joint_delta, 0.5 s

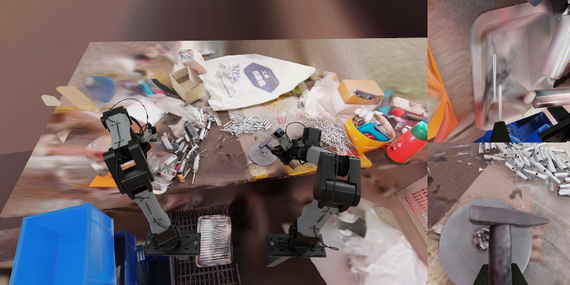R joints -11 100 49 -9 -39 -47, 383 -194 57, 50 55 -67, 73 -68 -1, 21. L joints 27 112 95 -83 6 53, 305 363 117, -10 -17 -98, -43 -88 19, 1. Camera -161 48 946, 55 3 -83, 2 -100 -3

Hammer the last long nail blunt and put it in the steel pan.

R503499489503491497479 L501501500503500500499
